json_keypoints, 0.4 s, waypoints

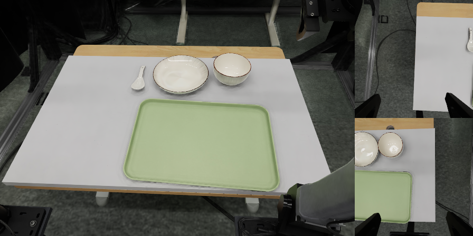R 277 -347 302, 44 3 -90, 1 -100 -2, 91. L 293 352 299, 47 3 -88, 5 -100 -1, 91. Camera -142 -105 562, 63 5 -78, 5 -100 -3
{"right": {"points": [224.1, -350.6, 409.6, 276.1, -291.9, 303.2, 277.3, -402.8, 300.4]}, "left": {"points": [236.5, 348.6, 405.0, 295.6, 296.7, 298.6, 290.5, 408.0, 299.9]}}

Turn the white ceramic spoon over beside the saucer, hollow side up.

{"right": {"points": [224.2, -350.8, 409.7, 276.0, -291.4, 303.3, 277.4, -403.3, 300.3]}, "left": {"points": [217.8, 350.2, 412.4, 276.7, 292.7, 308.8, 276.5, 404.3, 306.8]}}
